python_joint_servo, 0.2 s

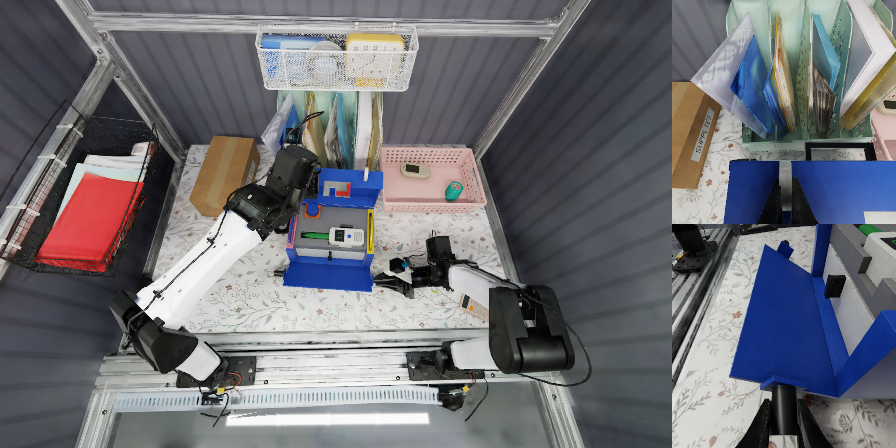R joints 2 90 32 -23 -63 -76, 222 -143 61, 6 90 -44, 99 -9 -5, 17. L joints -39 99 101 -40 -28 -19, 430 68 302, 83 -7 -55, -8 -100 0, 8. Camera 1 1 850, 46 -2 -89, -3 -100 1
right.servo_j([0.032, 1.563, 0.561, -0.400, -1.102, -1.322])
right.gripper.move(0.017)
left.servo_j([-0.678, 1.727, 1.762, -0.693, -0.486, -0.325])
left.gripper.move(0.008)

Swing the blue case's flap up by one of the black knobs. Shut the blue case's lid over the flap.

right.servo_j([0.014, 1.582, 0.655, -0.453, -1.118, -1.338])
right.gripper.move(0.014)
left.servo_j([-0.757, 1.576, 1.570, -0.696, -0.545, -0.391])
left.gripper.move(0.004)
